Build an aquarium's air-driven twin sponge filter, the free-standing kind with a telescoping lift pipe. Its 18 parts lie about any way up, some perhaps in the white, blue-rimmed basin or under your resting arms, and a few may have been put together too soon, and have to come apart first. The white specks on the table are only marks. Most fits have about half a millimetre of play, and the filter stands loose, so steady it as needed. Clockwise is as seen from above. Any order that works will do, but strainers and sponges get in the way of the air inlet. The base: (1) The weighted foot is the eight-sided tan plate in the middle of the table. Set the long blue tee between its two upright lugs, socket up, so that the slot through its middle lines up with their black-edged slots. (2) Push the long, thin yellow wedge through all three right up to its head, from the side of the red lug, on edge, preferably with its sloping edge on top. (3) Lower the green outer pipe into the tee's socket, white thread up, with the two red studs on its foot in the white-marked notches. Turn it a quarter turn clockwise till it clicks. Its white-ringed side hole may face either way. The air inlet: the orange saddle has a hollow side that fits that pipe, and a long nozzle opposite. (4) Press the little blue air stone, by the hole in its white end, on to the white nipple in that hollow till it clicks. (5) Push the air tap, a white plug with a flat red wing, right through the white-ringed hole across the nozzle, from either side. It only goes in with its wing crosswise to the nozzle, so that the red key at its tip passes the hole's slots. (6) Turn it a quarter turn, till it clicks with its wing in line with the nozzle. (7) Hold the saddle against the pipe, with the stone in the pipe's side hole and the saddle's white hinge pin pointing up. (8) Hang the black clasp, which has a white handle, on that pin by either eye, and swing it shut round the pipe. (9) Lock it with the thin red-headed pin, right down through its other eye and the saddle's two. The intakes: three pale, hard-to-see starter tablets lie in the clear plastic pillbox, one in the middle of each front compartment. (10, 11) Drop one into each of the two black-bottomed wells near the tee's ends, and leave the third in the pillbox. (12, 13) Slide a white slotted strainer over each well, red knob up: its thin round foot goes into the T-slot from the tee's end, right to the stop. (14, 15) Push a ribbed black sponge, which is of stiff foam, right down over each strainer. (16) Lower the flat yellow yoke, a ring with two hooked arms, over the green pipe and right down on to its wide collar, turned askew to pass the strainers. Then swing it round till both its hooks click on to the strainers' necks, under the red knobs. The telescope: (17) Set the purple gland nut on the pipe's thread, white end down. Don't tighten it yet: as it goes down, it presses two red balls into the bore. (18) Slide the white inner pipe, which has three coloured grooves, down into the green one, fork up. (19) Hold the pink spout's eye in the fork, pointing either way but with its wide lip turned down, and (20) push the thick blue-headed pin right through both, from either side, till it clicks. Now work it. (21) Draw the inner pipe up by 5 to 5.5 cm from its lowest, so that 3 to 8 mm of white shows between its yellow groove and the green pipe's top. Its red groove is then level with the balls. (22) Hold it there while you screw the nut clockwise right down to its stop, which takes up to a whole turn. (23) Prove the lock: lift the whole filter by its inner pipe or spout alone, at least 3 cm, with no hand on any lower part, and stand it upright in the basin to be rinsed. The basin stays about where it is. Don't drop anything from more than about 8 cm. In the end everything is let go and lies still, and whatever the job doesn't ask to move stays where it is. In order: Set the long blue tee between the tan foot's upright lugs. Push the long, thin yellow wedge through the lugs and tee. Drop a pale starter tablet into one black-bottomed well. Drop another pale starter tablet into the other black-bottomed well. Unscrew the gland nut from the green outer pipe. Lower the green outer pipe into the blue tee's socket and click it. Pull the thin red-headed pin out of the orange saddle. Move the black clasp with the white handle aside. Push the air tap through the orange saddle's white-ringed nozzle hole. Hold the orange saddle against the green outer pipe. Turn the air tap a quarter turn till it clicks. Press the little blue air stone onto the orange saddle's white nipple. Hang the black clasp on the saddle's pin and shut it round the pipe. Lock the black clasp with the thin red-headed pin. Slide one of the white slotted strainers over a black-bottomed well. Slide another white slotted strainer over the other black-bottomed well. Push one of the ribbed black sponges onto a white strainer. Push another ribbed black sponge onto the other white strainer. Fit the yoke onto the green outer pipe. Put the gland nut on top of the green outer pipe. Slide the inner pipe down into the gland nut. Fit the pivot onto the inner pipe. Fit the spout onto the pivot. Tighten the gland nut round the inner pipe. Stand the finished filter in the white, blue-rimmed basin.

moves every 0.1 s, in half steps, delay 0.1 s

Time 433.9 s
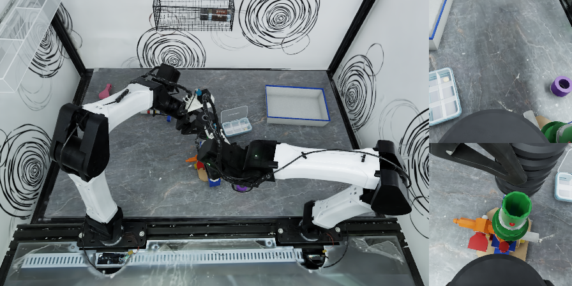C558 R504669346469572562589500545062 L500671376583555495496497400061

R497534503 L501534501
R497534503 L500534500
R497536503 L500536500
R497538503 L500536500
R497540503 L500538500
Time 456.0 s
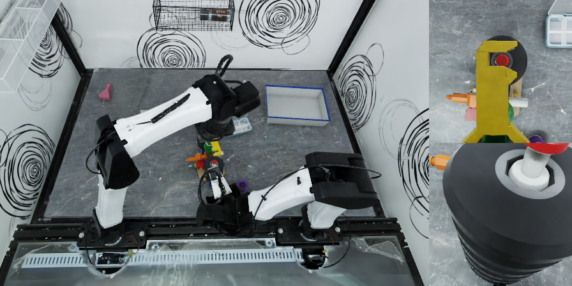C558 R506698337474551582592488537000 L499661361488593535595500531045

R500506497
R501506499
R501504499
R501504499
R501504499
R501504499
R501504499
R501504499
R501504499
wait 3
R511500488500502492500
R520498478501502487500
R526492465501504487500
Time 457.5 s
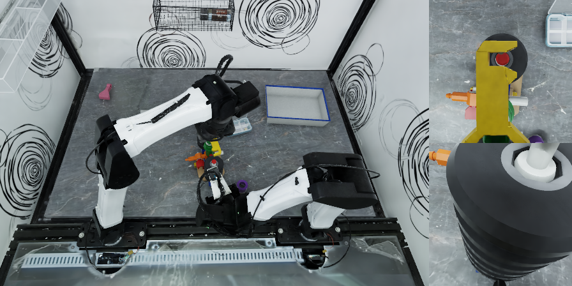C558 R507699337477554581592484537000 L499661361489593535595500531045

R526476453504504493500
R537466450495510506514
R557464452484516515508
R559466467482516517505
R557456478477520525504
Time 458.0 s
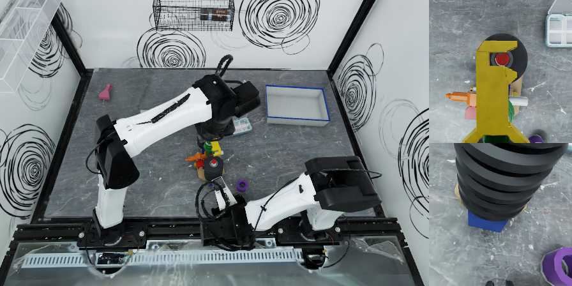C558 R514698326480561577592484536007 L499661361489593535595500531045

R559458485472522528506
R559458491466520534509
R552454496464520537505
R541454505464516540509
R533454511464514540506
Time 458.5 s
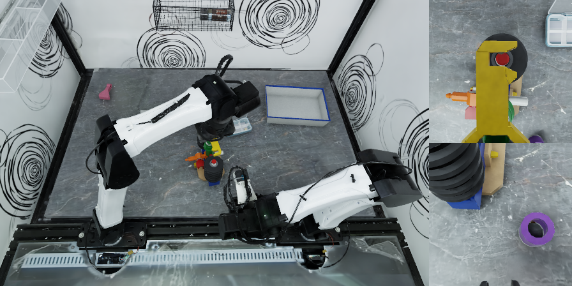C558 R524691324475574563596511525020 L499661361489593535595500531045

R524456519467508543509
R512452519470502546506
R500446533476498548500
R490438542482494553500
R476432559490494556500
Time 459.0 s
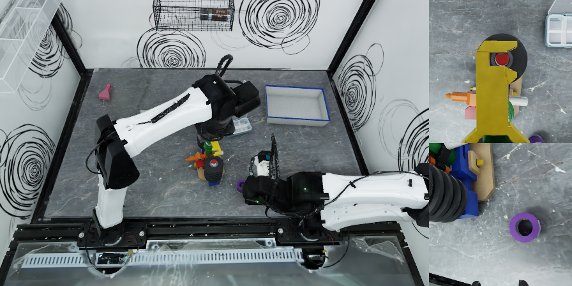C558 R530685330462578550592538510029 L499661361489593535595500531045

R463428569497490557500
R452436554504486547500
R448448534509482535500
R448454516511482526500
R459456519514488523500
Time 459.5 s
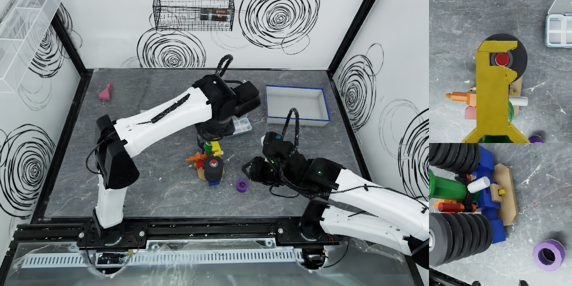C558 R527679340445572543580559505029 L499661361489593535595500531045

R466454526515494522500
R470452530517498520500
R470450530517500520500
R475450528518500519500
R477448525518500519500
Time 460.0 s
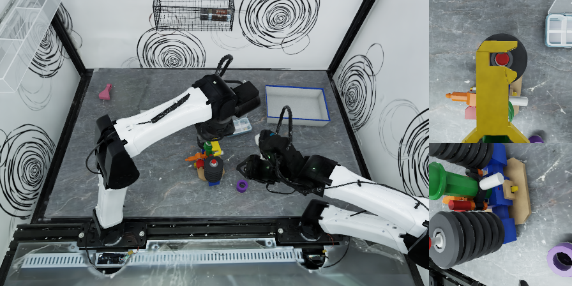C558 R524680341442571540579561505029 L499661361489593535595500531045

R480448522519500517500
R481448521519502517500
R484448521519502517500
R484450521519502515500
R488454519518502513500
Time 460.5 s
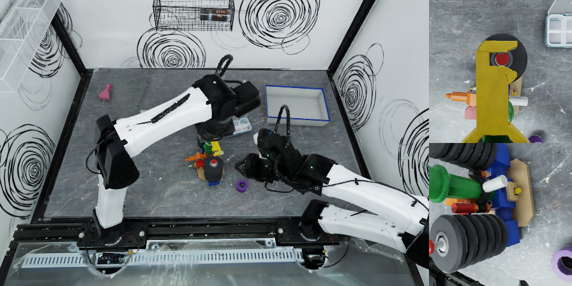C558 R523678342440568541577564507029 L499661361489593535595500531045

R491464516513502509500
R495478512509502505500
R497490506
R501500501
hold
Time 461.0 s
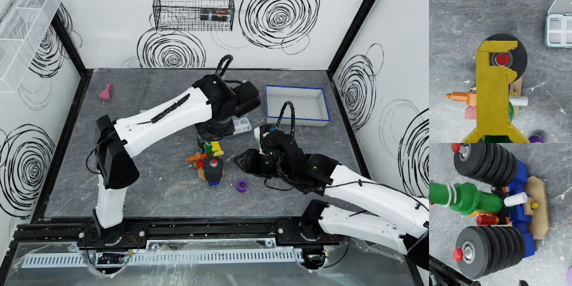C558 R522673345437563546574566510029 L499661361489593535595500531045

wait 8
L497506503
L496510504500502500490
L495520506
L493528505499504501490
L495532503497502500490
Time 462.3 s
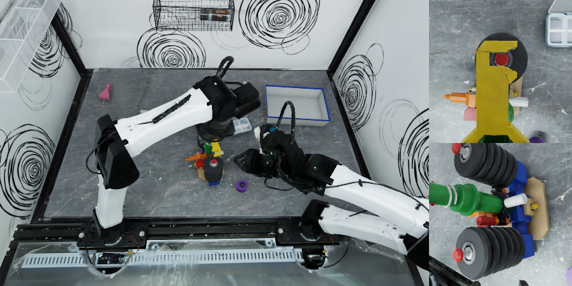C558 R522673345437563546574566511029 L499664361488593535595501530045

L495528503
L496524502500488497490
L496522502503476497490
L496512502503476497490
L496518502501474499490
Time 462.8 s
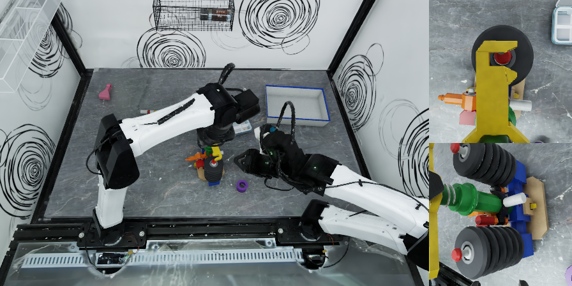C558 R522673345437563545574566510029 L500668361487593533594501534045

L493522505501472501490
L492522503501472501490
L492520503501470501490
L489516503501468501490
L490518502500468503490
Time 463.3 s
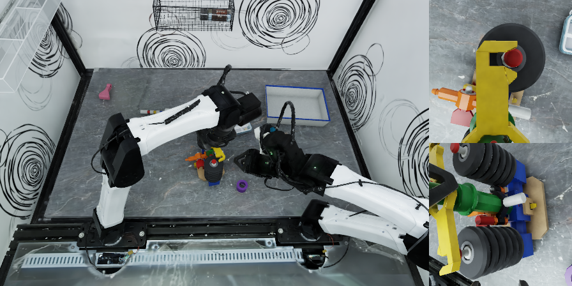C558 R522673345437563545574566510029 L500672361484593532588499548045

L489518501499476504490
L490518499499484504490
L489512498499492504490
L490506499497494503490
L490504499
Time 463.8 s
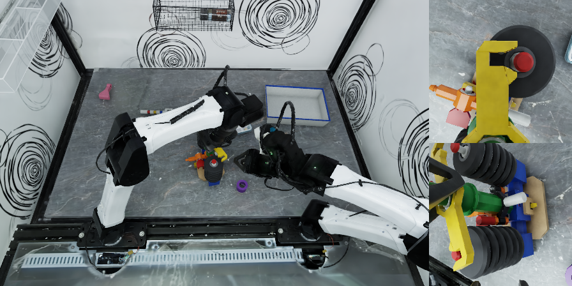C558 R522673345437563545574566510029 L500673361480593530582499557045

L490504499
L491504498
L494502497
L496502499
L496502499
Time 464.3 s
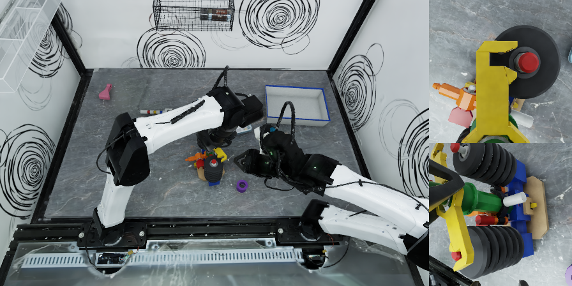C558 R522673345437563545574566510029 L500674361479593529581500558045

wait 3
L497502503503500500490
L496502507504498498490
L496506507
L498504509505498497490
L500504508505498497490
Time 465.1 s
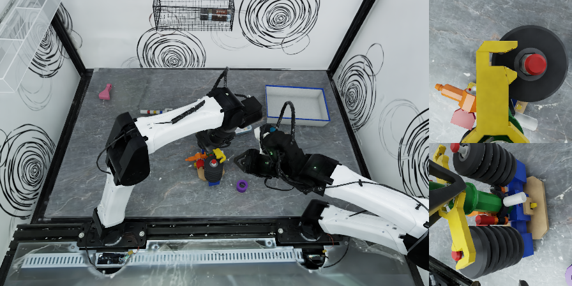C558 R522673345437563545574566510029 L499675361478593529581501559045

L500506506504500496490
L500508503
L500510503
L501516501
L501522501
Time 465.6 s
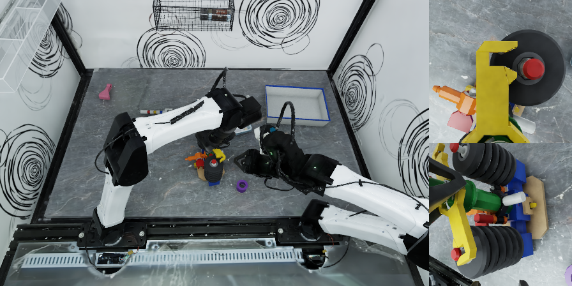C558 R522674344437563545574566510029 L499675362479593531581499559045

L501528501
L501532499497500500490
L501536499
L503528500
L503514500
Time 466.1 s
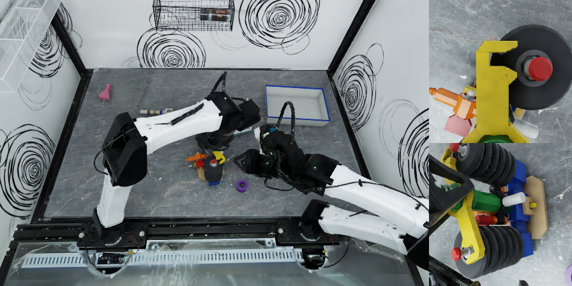C558 R522674344437563545574566510029 L499678361479593530581499559045

L501506501
L502502504501500499490
L502502504
L503502503
L503502503
L503502503
L502502504
L503502503
L503502503
L503502503
L503502503
L502502504
L503502503
hold
L501504501500506500490
L501504501499512499490
L500504500499520499490
L501504499499526499490
L503504500497532500490
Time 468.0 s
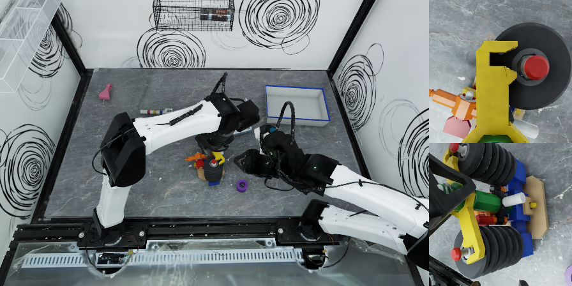C558 R522674344437563545574566510029 L499678362482593532584498554045

L503504500497534500490
L503506500497536500490
L503508500497536500490
L503508500497536500490
L503508500497536503490
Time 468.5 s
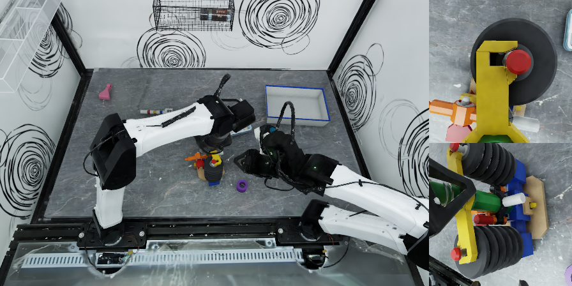C558 R522674344437563545574566510029 L499678362488593535593498536045

L504508498497536503490
L504508498496536502490
L504508498497538500490
L504508498497538500490
L504508498497530500490
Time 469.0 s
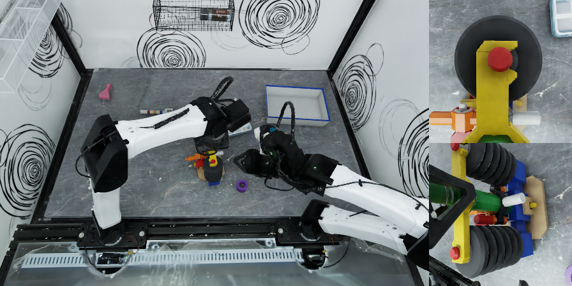C558 R522674344437563545574566510029 L499678362496593537598498518045

L501508499497520503490
L501508499497514503490
L503508497497510503490
L503508497496508502490
L503508497497508500490
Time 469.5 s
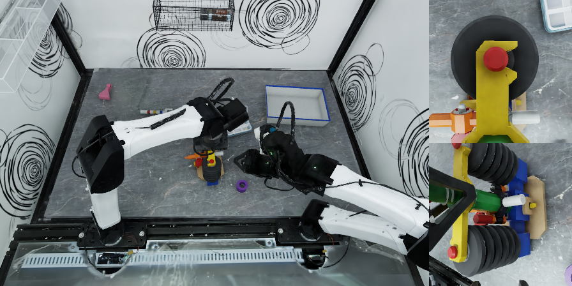C558 R522674344437563545574566510029 L499678362497593537599498512045

L503508497497506500490
L503508497
L501508496
L503508497
L503508494
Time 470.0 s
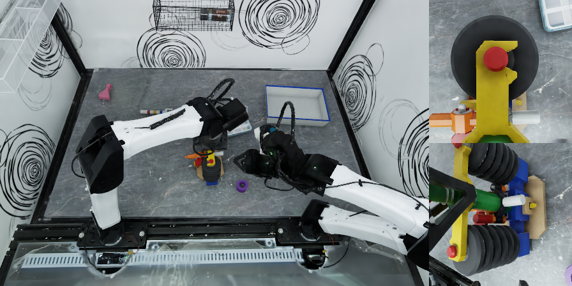C558 R522674344437563545574566510029 L499678362498593537599499510045

L501508496
L501508496
R505514494497498489507 L503508497497504500514
R511530488493496478507 L503508497497504500513
R518544486491492465511 L498492485496502504510
R519546485491488457507 L494466476497500506500
R518542486492486452509 L493434469
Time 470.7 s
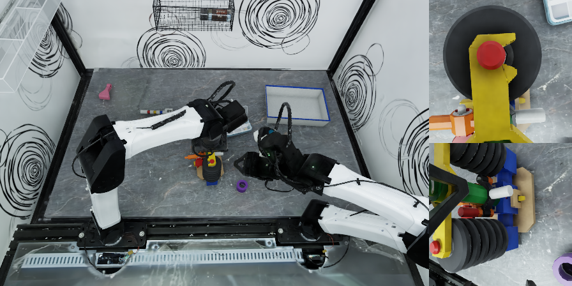C558 R524679343444573540581557509042 L498680361496594534600501508057

R518534486495484452506 L494412465
R519536488495482452509 L491398468500500503500
R521532489496482453506 L484390470500504506500
R519534490495480452506 L470390495499516510500
R518534489495478452500 L460400512497528516500
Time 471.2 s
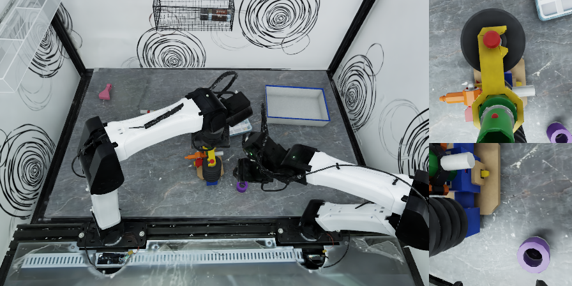C558 R526688340464589529593532516054 L499665358497594534600502504057

R518534489496478453500 L452426532494538522495
R519534488495476455500 L447450547493544526495
R521534489493476454500 L445476553492550527495
R521536489493476454500 L448484552492554527500
R517522493497482465500 L449490557493556523500
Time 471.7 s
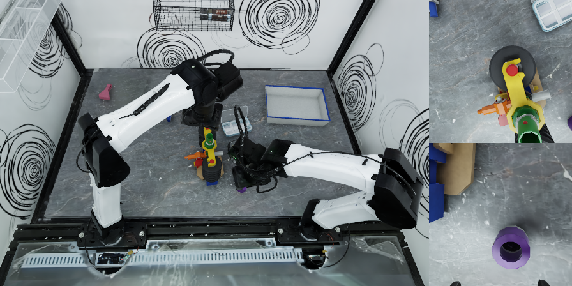C558 R528696338485597520596509528056 L490656369494595531597513480051

R515508495499488477500 L454492561494558522500
R513496501501494487500 L454500563495558520500
R509492502502498491500 L458504567497558519500
R507492501501498493500 L476498548498544511500
R507492501501498493500 L479500551499542510495
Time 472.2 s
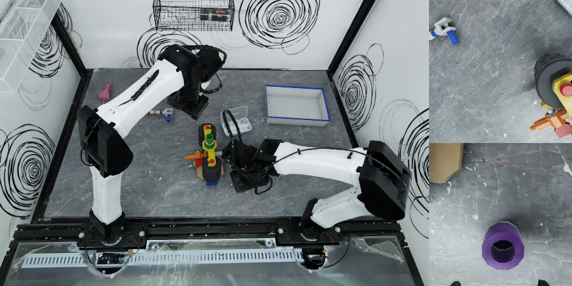C558 R529698337492598518595502532056 L479660382490596527584523450051

R504494501503498494500 L479502556500544508495
R504498501 L484500548500536506500
R504502498 L475506555502536507500
L475510561500540508500
L480506552502536507500
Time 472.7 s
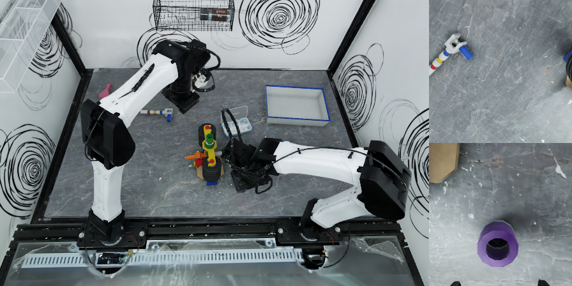C558 R530697337494598519594499533056 L473665391490596525569525432047

L478514558500538506500
L476518559500540506500
L480512555502536504500
L478520558500538506500
L479524562500540506500
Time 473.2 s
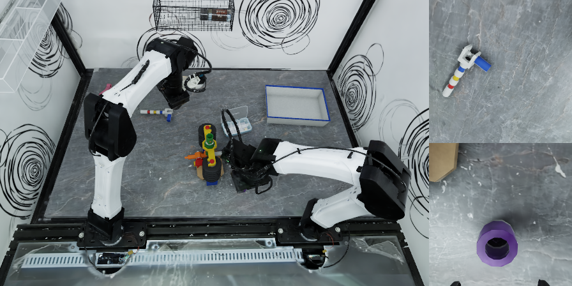C558 R530697337494598519594499533056 L466671400489597522553525419047

L485520556502538504500
L480526558502538504500
L479530556500540506500
L482528553500536506500
L482538553499536504500
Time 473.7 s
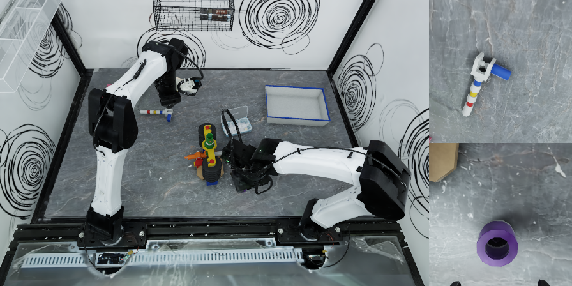C558 R530697337494598519594499533056 L459682410488597520529523407047

L483542552499538504500
L486542549500536503500
L494522540503526500500
L500518533504522498500
L504514525504518498500
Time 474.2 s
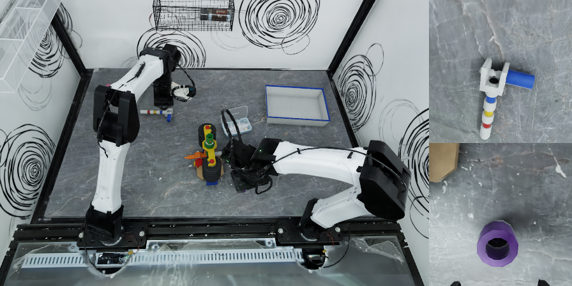C558 R530697337494598520594499533056 L454693416488598518510519402047

L505518521504516498500
L502524515500514500500
L501524511497510500500
L502520510499508499500
L503514508500506497500
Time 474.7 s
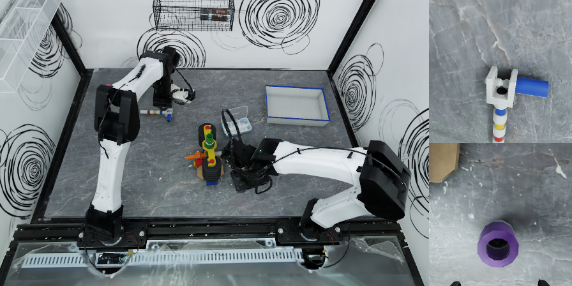C558 R530697337494598520594499533056 L454698419489598518501519402047

L505510510501506499500
L503510508
L505512507499504499500
L504510504
L503506503
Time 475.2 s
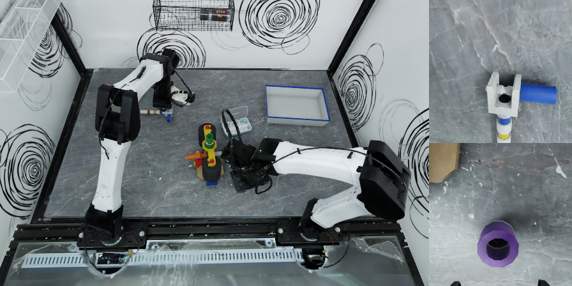C558 R530697337494598520594499533056 L453701420489598519496518402047

L504498504
L504492504
L506492503
L506492503
L506492503
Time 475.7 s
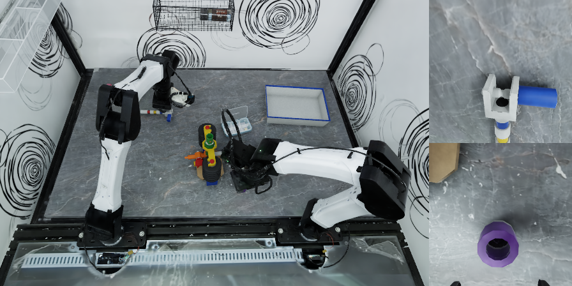C558 R530697337494598520594499533056 L453701420489598518496518402047

L506492503
L504494501
L503496500
hold
hold
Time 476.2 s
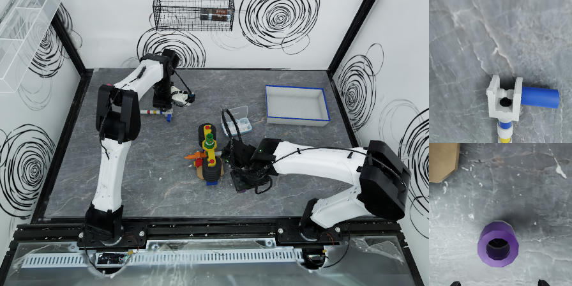C558 R530697337494598520594499533056 L454700421490598519497519402047

hold
hold
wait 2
R500514503500502500500 L500512500493500502500
R500526508500504500500 L497524500486502504500
R499542513500506500500 L494538500478502504500
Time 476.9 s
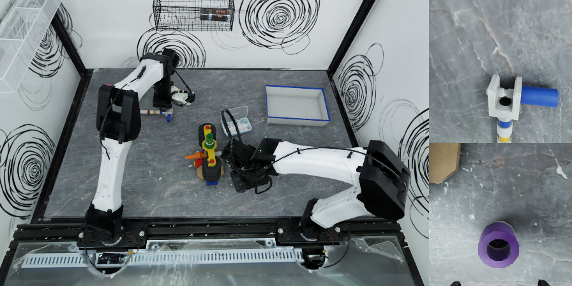C558 R529698337494598520594499533056 L454701422490598518497518402047

R501548511500506500500 L490546491471502506500
R498544511499506501500 L486542482469502507500
R496528513500506503500 L484528475473502506500
R496524513502506504500 L484516473480502504500
R499522510502506504500 L484512475486502504500
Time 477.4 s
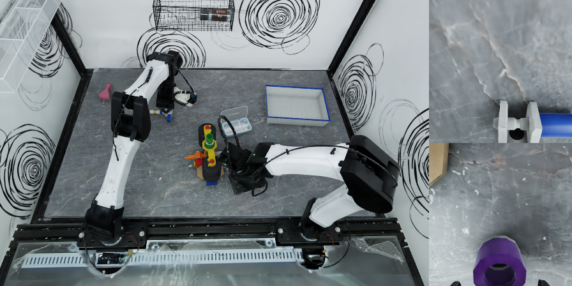C558 R529705338495598519595499532056 L454708424488599508497508400047

R503524508 L486516480490502502500
R505522507 L488518486492502500500
R503520505 L488518489493502502500
R503522505 L491510498
R504522504 L491514498
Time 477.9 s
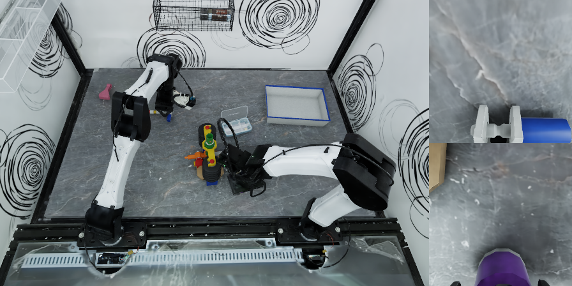C558 R528709339494598520595500531056 L453710421487599503497503400047

R506516505 L491514498
R506510503 L491512498
R506506503 L491506498
R507506501 L491506498
R507506501 L491506498
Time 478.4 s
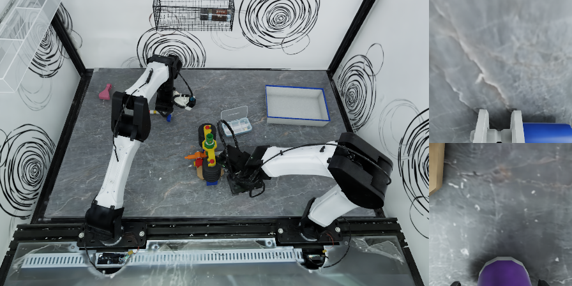C558 R528710340493598520595500531056 L453711421487599503497503400047

R508506500 L491506498
R508506500 L493506496
R506504500 L496504496
hold
L500496500
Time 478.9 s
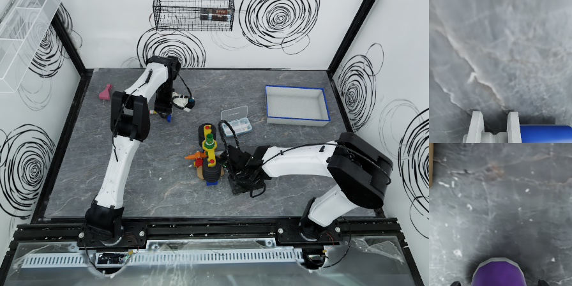C558 R529711340494598520595500530056 L452712420487599502496501400047

L500496503
L500496500
L501494501
L501494501
L500494503
L500494503
L500494503
R500500500500500500471 L500494503503500500467
R500500500500500500471 L500494500501500499467
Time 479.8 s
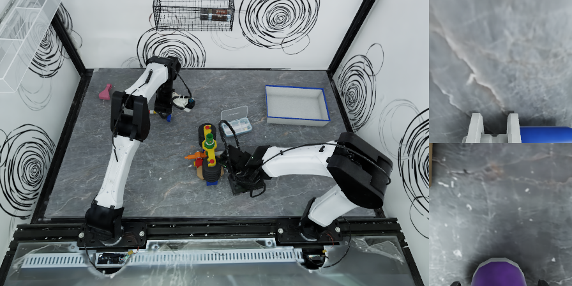C558 R529711340494598520595500530043 L452712421487599502496501400031

R500500500500500500484 L500494500501500499483
R500500500500500500489 L500496500500500500489
R500498500500500500489 L500496500500500500489
R500500500500500500489 L500496500500500500489
L500496500
L500496500
L500496500
L500496500
L500496500
hold
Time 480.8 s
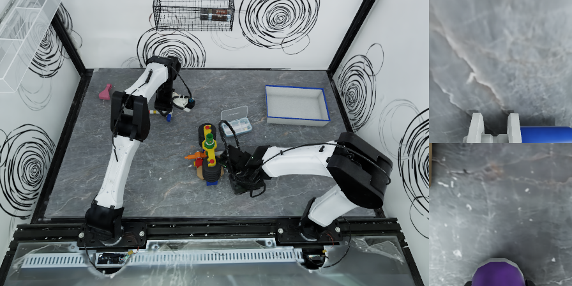C558 R529711340494598520595500530038 L452712421487599502496501400025

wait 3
R510480495497500495490 L501484499501500499490
R516460491495500490490 L501468496503500497490
R511424494495498493490 L507448495504498490490
R504392498 L512426495505496483490
R496382504 L519426490507492471490
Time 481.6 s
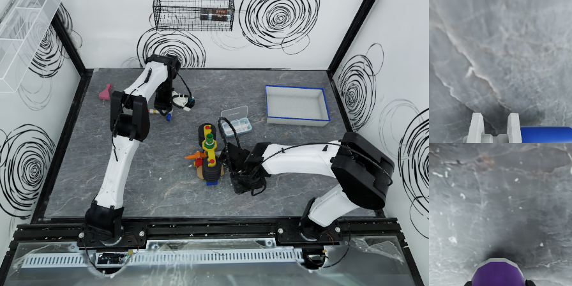C558 R530706339498598517596497529038 L452709420488599502496501400025

R496388504500496500490 L523436489509488463490
R503416500500494497490 L523454486506488463490
R503420500500494497490 L529466483509486460490
R497414503501494501490 L533476478509484457490
R492416506504494504490 L533480476506486460490
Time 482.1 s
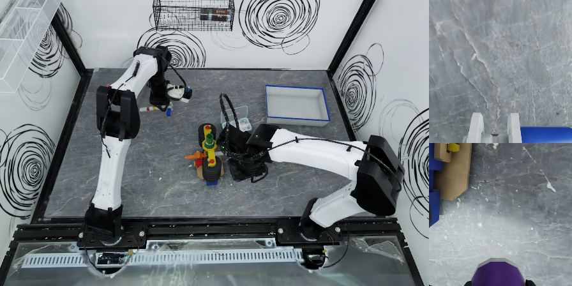C558 R527686342495598519596499530038 L455700414508600503504502400025

R485414514505494507490 L534470480510486458490
R484414515505492507490 L536466481513486455490
R484418515505494507490 L534472477512486460490
R477424517506492505490 L537466468513486455490
R476434518504492504490 L541464464514486451490
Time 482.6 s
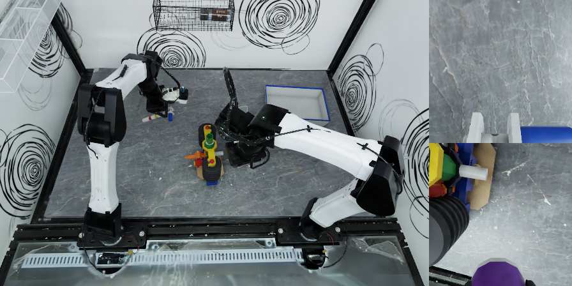C558 R521670346488596523595505531038 L458695406528596506512503401025

R471440523503494503490 L543460450514486445490
R469442526503494503490 L547454448515486441490
R466450526503494500490 L550452448519488439490
R465456525501494499490 L552452445519490439490
R478472515500494497490 L542462468516494452490
